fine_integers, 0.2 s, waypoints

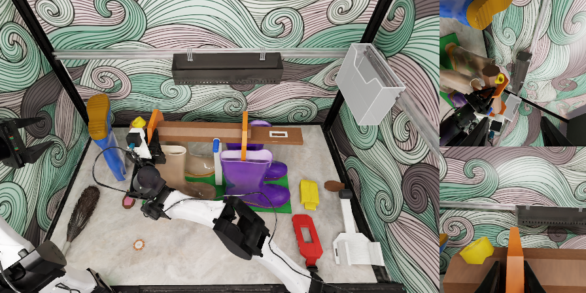R 393 160 334, 97 -5 24, -7 -100 4, 26. L 285 372 457, 82 -43 -37, 44 7 89, 57. Camera -127 -56 888, 64 1 -77, 0 -100 -1
39276,16002,33403,18890,-75,24107,2594,28514,37248,45727,15456,12548,5337,5707

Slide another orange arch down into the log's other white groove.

34690,15725,34846,18795,-217,24141,2724,28534,37233,45733,15445,12499,5280,5768
